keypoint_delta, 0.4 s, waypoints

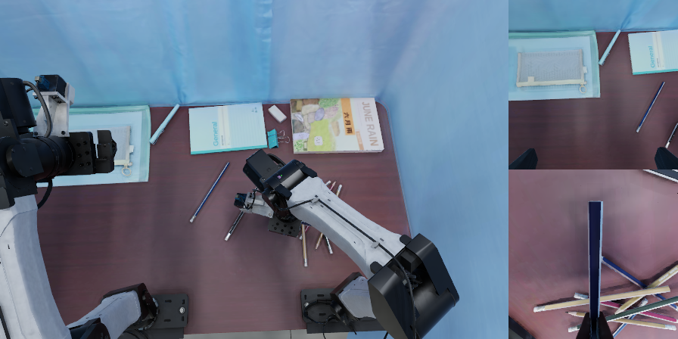R 88 794 179, 12 99 -1, 26 -2 97, 6. L -289 553 248, 0 87 50, 100 -1 3, 95. Camera 867, 1 93 36, 100 -1 0

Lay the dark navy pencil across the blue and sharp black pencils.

R356504520472502508478503493 L500500500
